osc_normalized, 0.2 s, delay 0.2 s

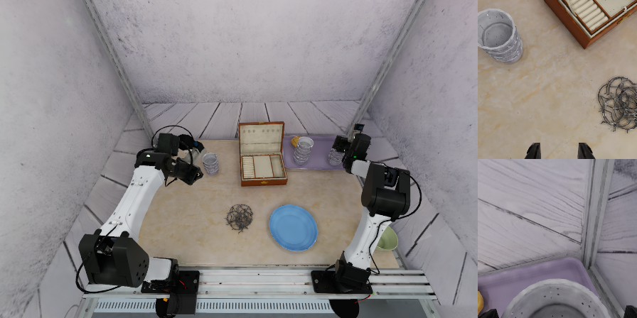R 579 -473 175, 92 -27 -27, -29 -96 0, 87. L 328 217 237, 44 -38 -81, -58 -81 7, 27. Camera -121 50 851, 65 1 -76, 0 -100 -1

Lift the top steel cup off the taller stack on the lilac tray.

[-0.002, -0.002, 0.001, 0.000, 0.000, 0.000, -0.87, 0.000, 0.000, 0.000, 0.000, 0.000, 0.000, 0.44]
